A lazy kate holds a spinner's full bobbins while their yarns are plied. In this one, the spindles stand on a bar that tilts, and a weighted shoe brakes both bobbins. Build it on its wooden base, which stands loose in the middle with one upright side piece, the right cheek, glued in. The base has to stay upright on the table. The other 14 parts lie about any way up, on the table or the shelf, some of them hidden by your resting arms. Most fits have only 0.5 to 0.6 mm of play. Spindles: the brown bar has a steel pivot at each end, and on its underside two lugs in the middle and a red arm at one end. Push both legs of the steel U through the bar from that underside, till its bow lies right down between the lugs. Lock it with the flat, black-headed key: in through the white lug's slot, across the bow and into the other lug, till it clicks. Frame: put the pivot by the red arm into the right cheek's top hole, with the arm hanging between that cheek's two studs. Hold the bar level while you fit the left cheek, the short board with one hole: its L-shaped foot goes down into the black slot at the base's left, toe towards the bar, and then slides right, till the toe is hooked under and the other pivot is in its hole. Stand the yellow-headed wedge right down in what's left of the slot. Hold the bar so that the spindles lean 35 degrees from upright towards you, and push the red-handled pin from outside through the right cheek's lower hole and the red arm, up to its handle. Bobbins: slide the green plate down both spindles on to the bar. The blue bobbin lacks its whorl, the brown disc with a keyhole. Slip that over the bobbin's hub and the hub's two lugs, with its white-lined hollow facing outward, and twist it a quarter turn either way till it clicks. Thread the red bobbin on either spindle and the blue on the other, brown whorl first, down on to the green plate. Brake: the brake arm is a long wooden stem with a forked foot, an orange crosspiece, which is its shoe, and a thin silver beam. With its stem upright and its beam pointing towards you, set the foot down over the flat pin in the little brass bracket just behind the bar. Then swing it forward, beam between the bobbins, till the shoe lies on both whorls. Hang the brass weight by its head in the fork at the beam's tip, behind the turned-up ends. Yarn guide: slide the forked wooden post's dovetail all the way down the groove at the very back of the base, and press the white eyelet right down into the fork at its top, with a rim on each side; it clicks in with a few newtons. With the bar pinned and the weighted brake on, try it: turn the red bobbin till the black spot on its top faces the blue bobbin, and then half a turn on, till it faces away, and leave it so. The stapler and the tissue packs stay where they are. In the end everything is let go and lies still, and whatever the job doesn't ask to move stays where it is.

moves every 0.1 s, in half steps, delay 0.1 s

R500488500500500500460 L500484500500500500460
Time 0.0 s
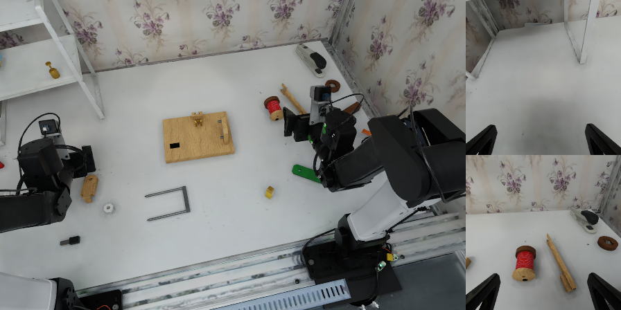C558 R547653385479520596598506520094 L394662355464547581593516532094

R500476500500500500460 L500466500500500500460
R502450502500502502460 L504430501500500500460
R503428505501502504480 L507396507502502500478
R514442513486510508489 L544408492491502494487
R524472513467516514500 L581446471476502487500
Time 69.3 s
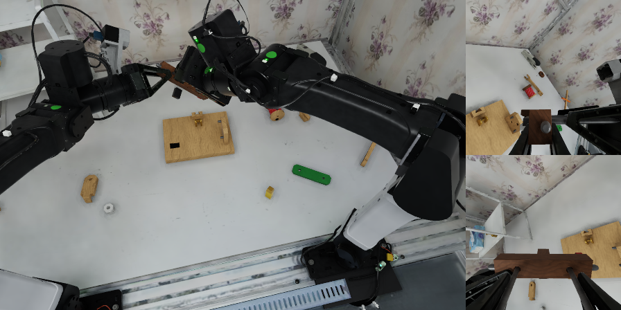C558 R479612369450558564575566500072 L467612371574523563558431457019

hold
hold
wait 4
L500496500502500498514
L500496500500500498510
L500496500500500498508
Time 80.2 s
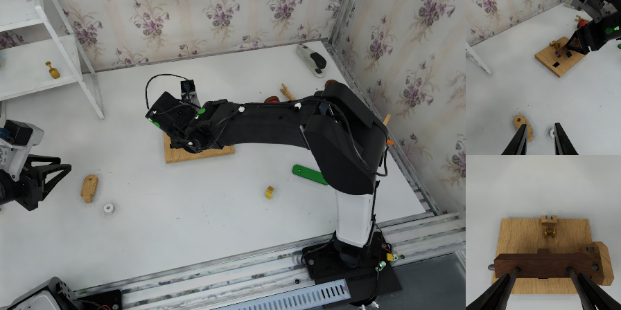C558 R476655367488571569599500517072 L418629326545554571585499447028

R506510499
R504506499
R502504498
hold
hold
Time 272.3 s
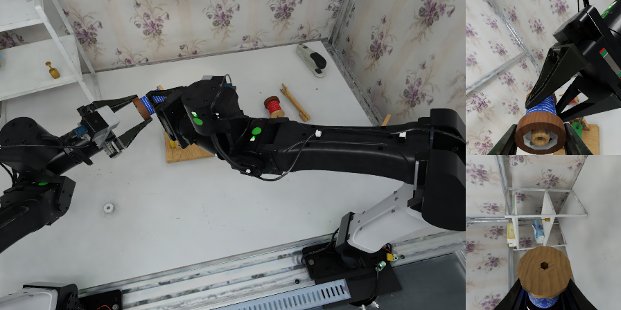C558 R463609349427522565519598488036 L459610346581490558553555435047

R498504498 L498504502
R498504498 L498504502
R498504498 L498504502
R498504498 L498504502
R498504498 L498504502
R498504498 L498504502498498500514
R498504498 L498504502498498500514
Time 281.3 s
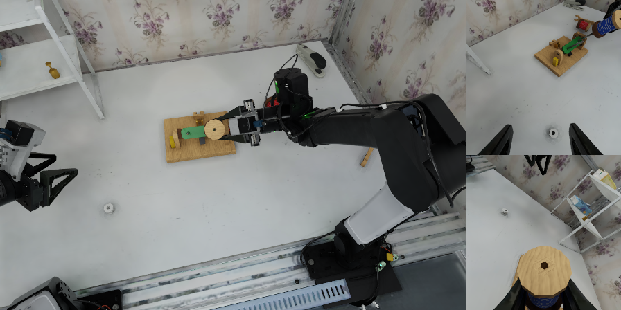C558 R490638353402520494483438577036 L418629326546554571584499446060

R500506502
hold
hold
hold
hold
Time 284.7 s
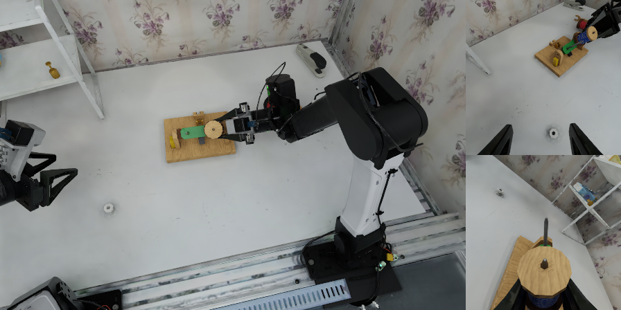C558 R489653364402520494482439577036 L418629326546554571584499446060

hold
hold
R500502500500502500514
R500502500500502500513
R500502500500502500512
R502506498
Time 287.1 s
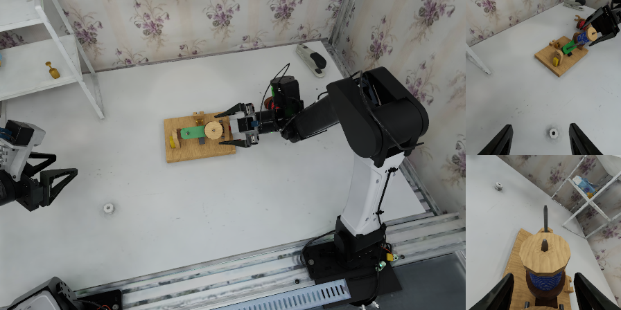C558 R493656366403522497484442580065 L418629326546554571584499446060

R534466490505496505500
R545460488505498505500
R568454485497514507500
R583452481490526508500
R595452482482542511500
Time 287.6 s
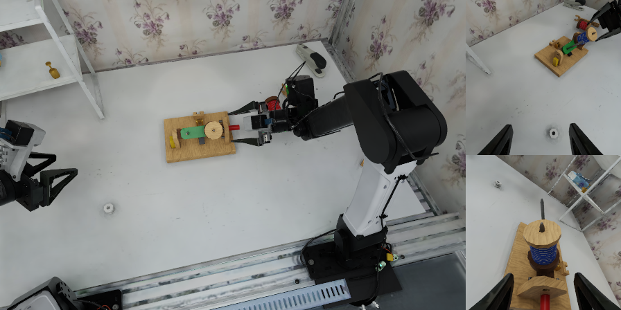C558 R502654365403522503490444582065 L418629326546554571584499446060

R595448494477554514500
R590456507475566513500
R586462519473572513500
R579474532471574515500
R578482540469578514500
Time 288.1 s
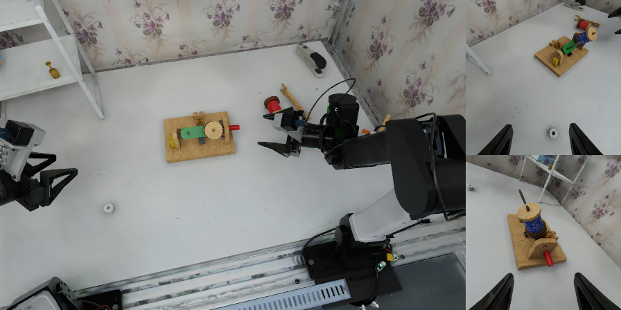C558 R521650362409522536526462589065 L418629326546554571584499446060

R570498546469578514500
R566506549469580512500
R558518558469582512500
R555526564469584512500
R544534568471584513500
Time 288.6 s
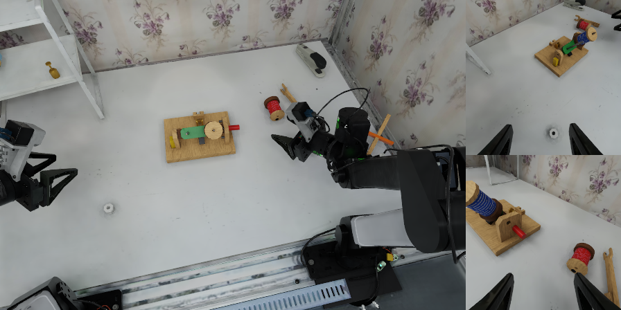C558 R532656369436533569570487570065 L418629326546554571584499446060

R543542573471586513500
R534542576478580510500
R527528583486576509500
R515502589500558508500
R507488589511542508500
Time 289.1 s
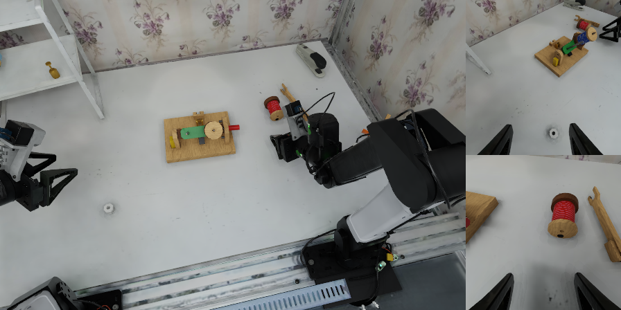C558 R536672376466552578592501540065 L418629326546554571584499446060

R505474566517526507500
R499464545519514506500
R494456529519506506500
R491454527519502506500
R489458524515502505500
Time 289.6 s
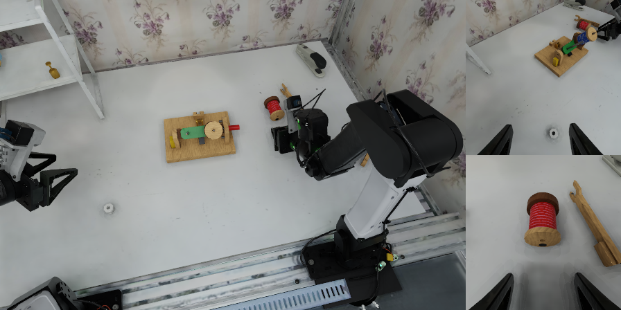C558 R538675383477553582597502526065 L418629326546554571584499446060

R490460522516500503500
R490464520514500503500
R493472513512500502500
R497482507508500502500
R499488504
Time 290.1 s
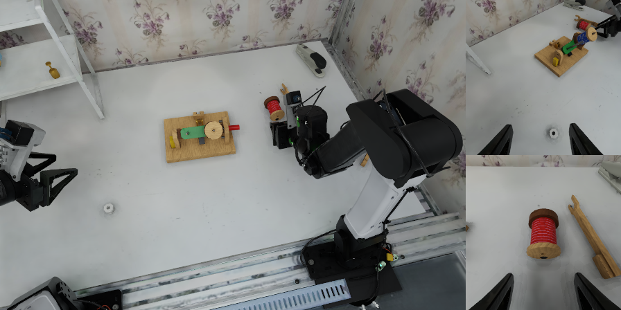C558 R536671386476547585597502526065 L418629326546554571584499446060

R500494502
hold
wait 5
R498506510
R494512519499500496500
R492516529
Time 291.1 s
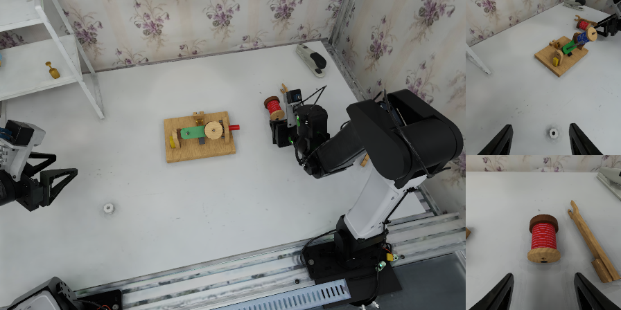C558 R536669388476545586597502526065 L418629326546554571584499446060

R495528527
R498532520495502495500
R502528511
R502524511
R500524512
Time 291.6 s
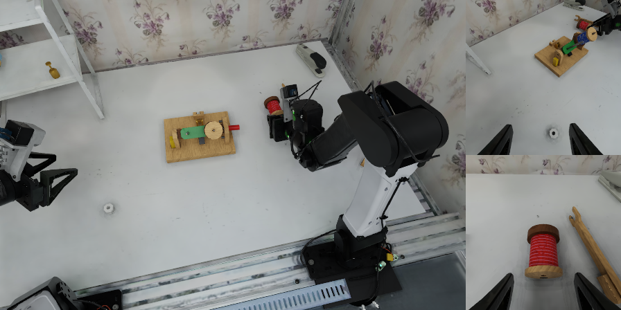C558 R535670392477545586597502525065 L418629326546554571584499446060

R499526514
R499528514
R500526510
R503524507
R504524501
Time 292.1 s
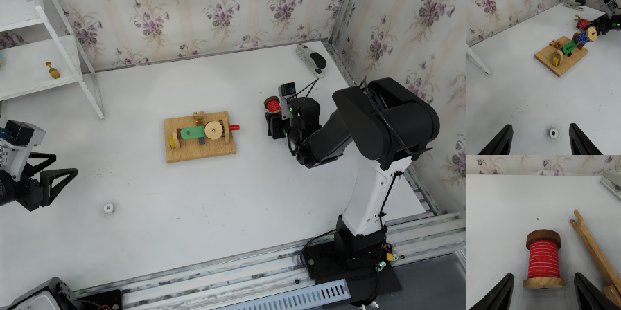C558 R534671395477545586597502525065 L418629326546554571584499446060

R504522499
R504522499
R504522499
R504522499
R504520499
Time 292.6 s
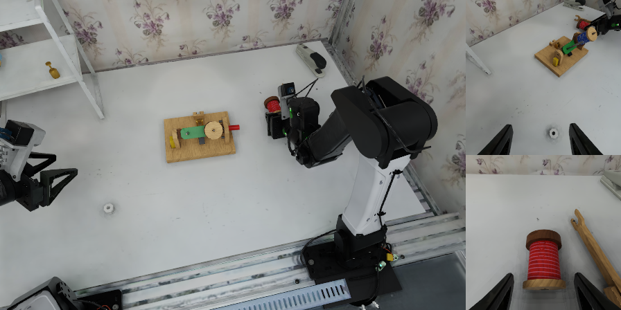C558 R534673395477546586597501525065 L418629326546554571584499446060

R504510499
R502504500
hold
hold
R500502500500500500460
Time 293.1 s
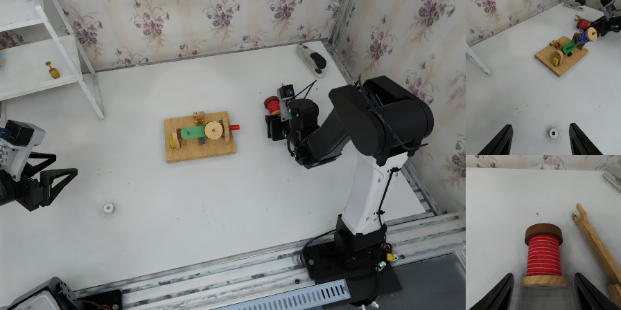C558 R534674395477547585597501525065 L418629326546554571584499446060

R500502500500500500460
R500500500500500500460
R500500498500500500460
R500500498500500500460
R500500498500500500460
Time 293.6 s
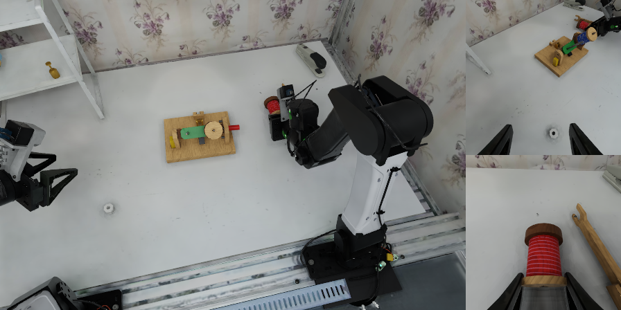C558 R534674395477547586597501525044 L418629326546554571584499446060

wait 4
R500492500
R500482500
R500474500
R500466498
R496458497
R493454495500500502490
R493444482495502505490
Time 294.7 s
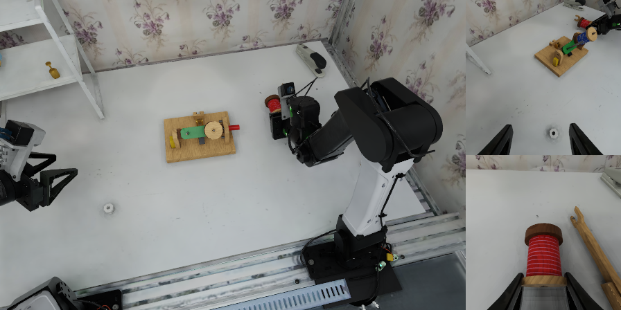C558 R534670394478547585597500525044 L418629326546554571584499446060

R492434470490504508490
R486420448485508515490
R483416431476512520490
R478420416467514524490
R477428406459518525490
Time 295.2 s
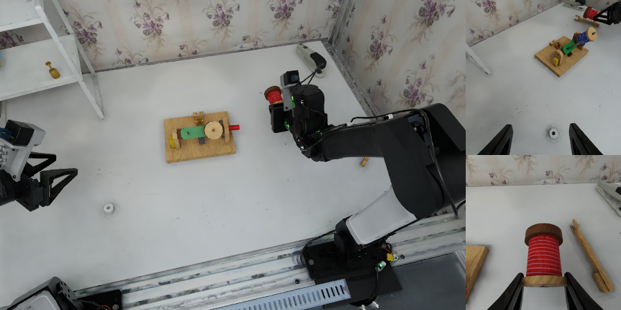C558 R531655387476548584597508523044 L418629326546554571584499446060

R473436395448522527490
R471444386442524527490
R463444377435530532490
R460444370430534533490
R444452369423538538490
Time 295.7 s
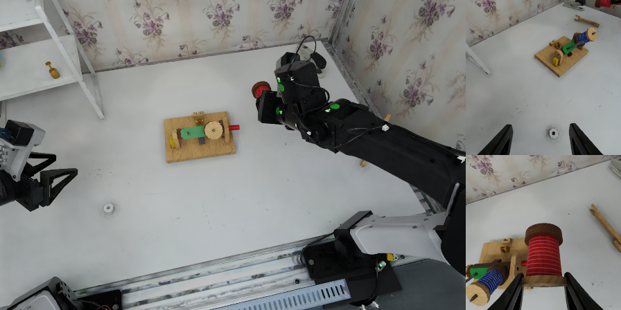C558 R517632368469563571593534510044 L418629326546554571584499446060

R435458373419542539490
R416486388415544539490
R401508399413546540490
R392528418415544539490
R384532435421542540490
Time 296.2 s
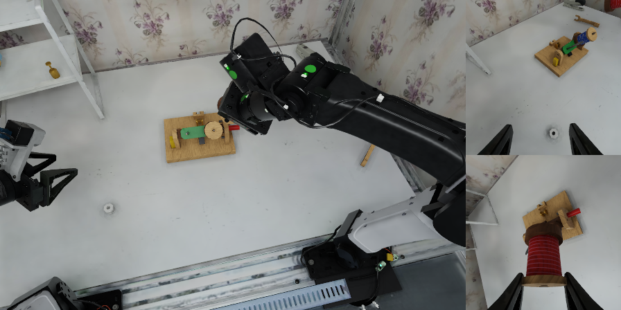C558 R497624352462579549581553477044 L418629326546554571584499446060

R392534457434536536490
R400532468445530532490
R427528486461522525490
R445520502473516521490
R469506502485510515490
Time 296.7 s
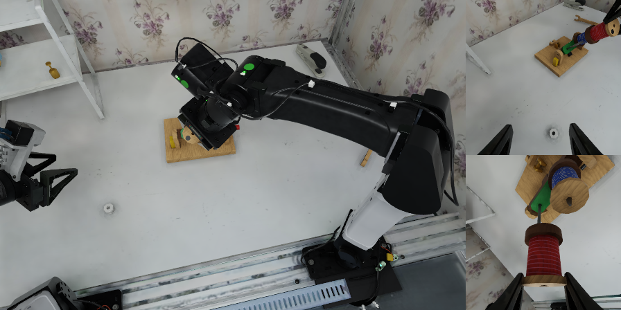C558 R477634347455585527564552444044 L418629326546554571584499446060

R482494501492506511490
R493492497493504507490
R497494495495502505490
R499494494495502503490
R499494496
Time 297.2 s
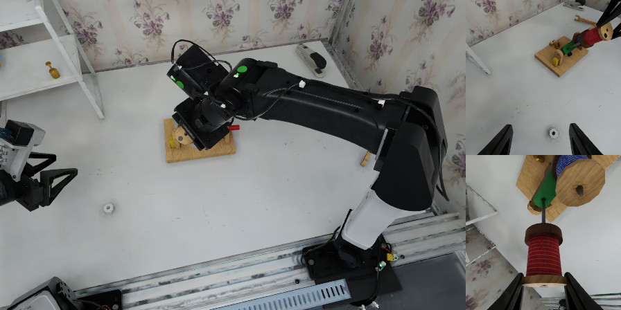C558 R475634348452584526561553441044 L418629326546554571584499446060

R501496494
R501496496
R503496496
R502496498
R502498498
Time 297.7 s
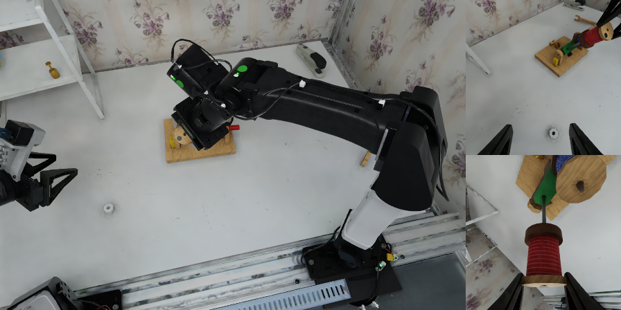C558 R474633347452584525560553440044 L418629326546554571584499446060

hold
hold
hold
hold
hold
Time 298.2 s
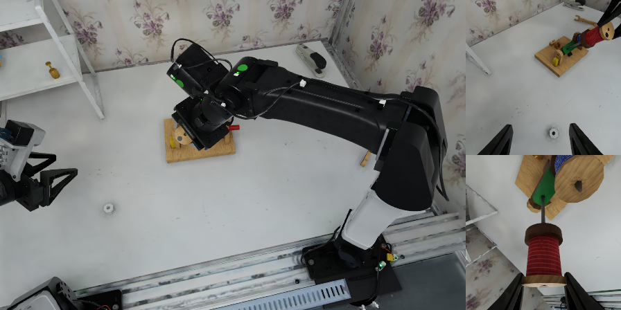C558 R475633347452584525560552440044 L418629326546554571584499446060

R500502502
R497504506
R497506506
R497508507
R497508507
R496510509
R496510509
R496510509
R497508507
R497508507
R497508507
R497508507
R497508506
R497508504
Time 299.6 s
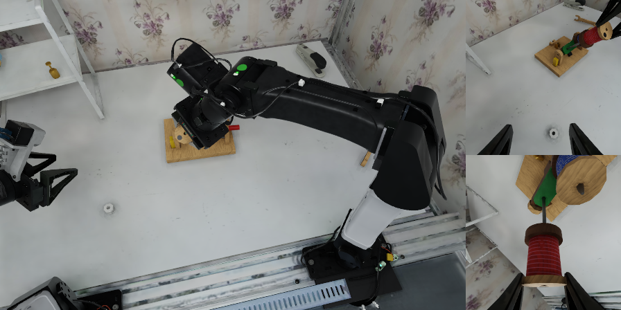C558 R474634348452584525560553439044 L418629326546554571584499446060

R500506500
R502506498
R502506498
R502506498
R502504498
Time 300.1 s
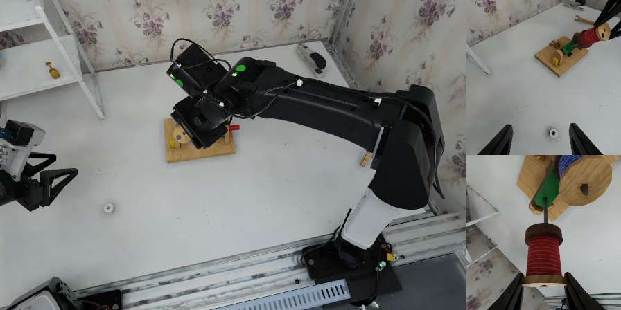C558 R474634348452584526560553440044 L418629326546554571584499446060

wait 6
R500502502
R500504502
R501504504
R501506504
R499506504
R497506504
R497504504
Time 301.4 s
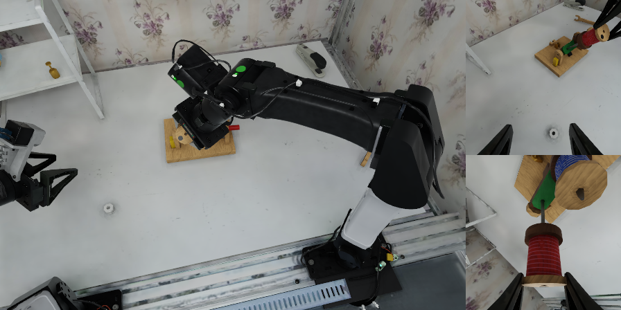C558 R475636349452584525560552440044 L418629326546554571584499446060

R497502504
hold
R496498501
R498498502
hold
R498510510
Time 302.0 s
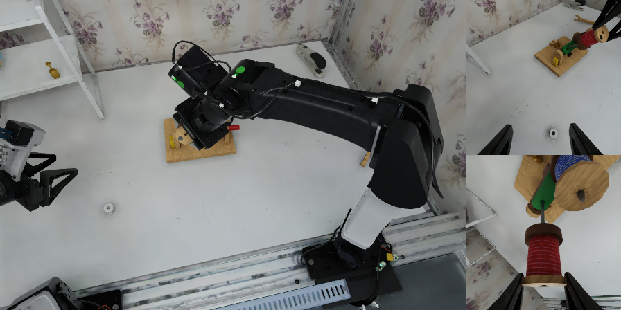C558 R474636349452584525560552440044 L418629326546554571584499446060

R499522516
R497530524
R495534526
R495532526
R493530525
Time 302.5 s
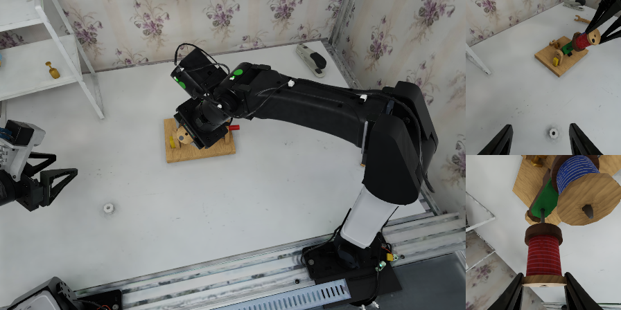C558 R474641353452584525560552439044 L418629326546554571584499446060

R494528521
R494524519
R497520516
R498514510
R498512510
